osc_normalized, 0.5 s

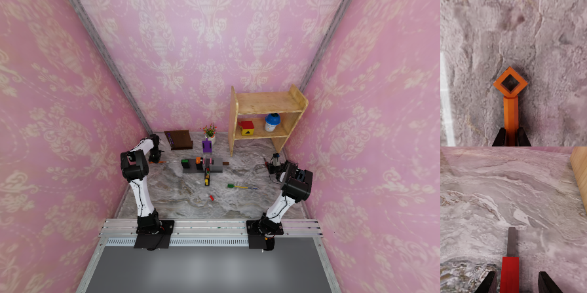R 406 -427 43, 83 17 -53, 21 -98 2, 40. L 434 433 15, -1 25 -97, 100 1 0, 11. Camera -111 -54 898, 62 0 -79, 0 -100 0

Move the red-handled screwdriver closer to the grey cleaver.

[0.015, 0.016, -0.071, 0.009, 0.025, 0.001, 0.17, 0.000, 0.000, 0.000, 0.000, 0.000, 0.000, 0.95]
